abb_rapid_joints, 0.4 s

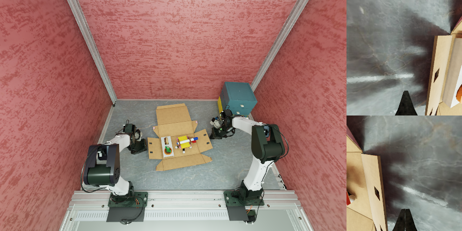R joints 6 110 71 -43 -26 0, 358 -195 37, 7 43 -90, 16 -90 -41, 0. L joints 2 88 42 -31 23 -13, 278 248 29, 20 -39 -90, 16 -89 43, 0. Camera -130 85 869, 64 -2 -77, -1 -100 2
T_ROB_R: MoveAbsJ [6.4,109.9,70.6,-42.7,-25.6,0.2], vmax, fine, tool0;
T_ROB_R: g_MoveTo 0.0;
T_ROB_L: MoveAbsJ [2.2,88.4,42.5,-31.3,23.4,-12.8], vmax, fine, tool0;
T_ROB_L: g_MoveTo 0.0;

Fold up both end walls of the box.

T_ROB_R: MoveAbsJ [7.2,109.4,69.7,-42.3,-25.6,0.9], vmax, fine, tool0;
T_ROB_L: MoveAbsJ [0.6,87.9,42.9,-31.3,23.0,-14.4], vmax, fine, tool0;
